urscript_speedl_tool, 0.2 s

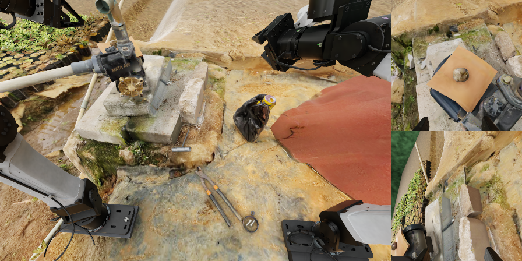R 163 208 451, -32 39 86, 59 80 -14, 51. L -324 136 489, 33 61 72, 90 5 -44, 52. Camera 537, -4 77 63, 100 5 0

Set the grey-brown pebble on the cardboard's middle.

halt
